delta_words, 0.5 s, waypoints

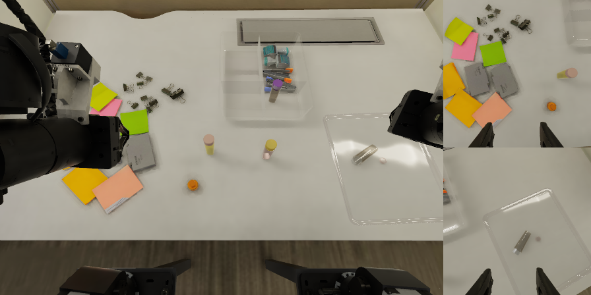R 320 325 200, 30 79 54, 91 -7 -40, 45. L -180 309 164, 3 83 55, 100 0 -6, 46. Camera 541, -1 91 41, 100 1 0

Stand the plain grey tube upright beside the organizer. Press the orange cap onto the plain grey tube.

R right 24 down 144 away 12 tipaway 15 cw 33 tipright 8 close 1 L right 108 down 146 near 32 tipaway 14 cw 2 tipright 2 open 1
